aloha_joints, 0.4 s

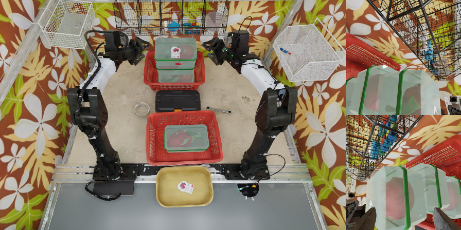R joints 9 106 91 -10 -31 56, 522 -132 273, 68 63 -38, -2 -50 -87, 68. L joints -4 107 94 -16 37 -52, 525 166 272, 65 -65 -40, 3 -50 87, 74. Camera -185 27 887, 49 1 -87, 0 -100 -1
[-0.070, 1.869, 1.638, -0.277, 0.646, -0.899, 0.79, 0.160, 1.849, 1.585, -0.179, -0.538, 0.977, 0.73]

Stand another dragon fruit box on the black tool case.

[-0.098, 1.920, 1.649, -0.158, 0.629, -0.951, 0.78, 0.201, 1.900, 1.600, -0.098, -0.502, 1.023, 0.73]
